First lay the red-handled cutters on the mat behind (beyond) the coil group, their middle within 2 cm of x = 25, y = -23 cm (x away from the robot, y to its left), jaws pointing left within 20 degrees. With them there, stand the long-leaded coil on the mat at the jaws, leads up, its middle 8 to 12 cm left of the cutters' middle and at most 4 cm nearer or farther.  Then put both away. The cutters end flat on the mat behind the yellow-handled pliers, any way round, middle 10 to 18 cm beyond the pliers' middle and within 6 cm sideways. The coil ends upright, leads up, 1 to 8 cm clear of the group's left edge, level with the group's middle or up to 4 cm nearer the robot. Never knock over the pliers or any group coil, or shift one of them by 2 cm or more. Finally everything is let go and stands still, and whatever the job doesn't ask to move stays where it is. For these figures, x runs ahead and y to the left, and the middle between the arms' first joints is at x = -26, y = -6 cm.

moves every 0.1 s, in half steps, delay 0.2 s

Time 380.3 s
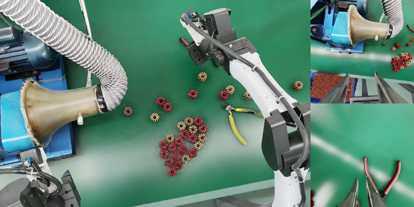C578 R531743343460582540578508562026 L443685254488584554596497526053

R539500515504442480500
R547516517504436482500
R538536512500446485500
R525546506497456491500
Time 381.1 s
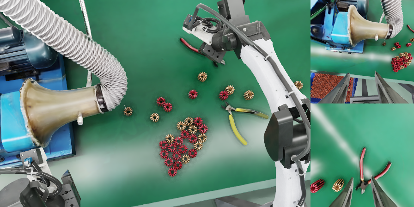C578 R540739344461589526548496588037 L443685254488584554596497526053

R505536504492498504500
R505534506491498503500
R506532502492500504500
R502520501
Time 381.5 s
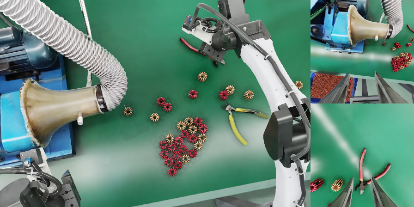C578 R540739344460588525546495589037 L443685254488584554596497526053

R500506500
hold
R500504500
R501504498
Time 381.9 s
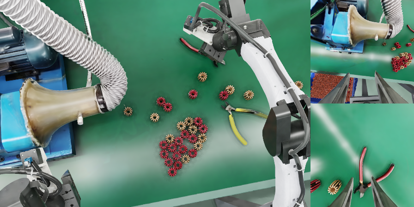C578 R541743345459589522546499589037 L443685254488584554596497526053

R501504498
R501504498
R501506496
R501504496
R501506496
R501504496
hold
